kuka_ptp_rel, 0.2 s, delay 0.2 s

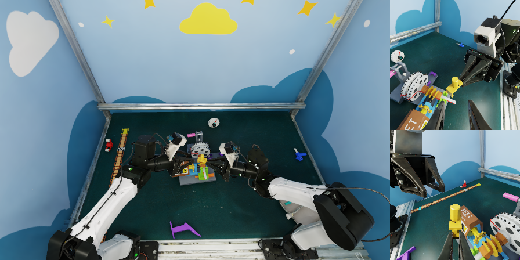R joints 37 85 34 43 -39 7, 281 1 210, 31 94 -12, 92 -33 -23, 9. L joints -19 67 48 -9 45 9, 276 83 254, 34 -87 -35, -87 -43 23, 30. Camera -112 78 906, 63 -3 -78, -2 -100 2

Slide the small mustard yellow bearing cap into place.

R: PTP_REL {A1 -0.12, A2 -0.10, A3 0.15, A4 -0.51, A5 -0.14, A6 -0.40}
R: GRIP(0.0)
L: PTP_REL {A1 -1.02, A2 0.48, A3 -0.14, A4 1.34, A5 -1.16, A6 -0.73}
L: GRIP(34.4)
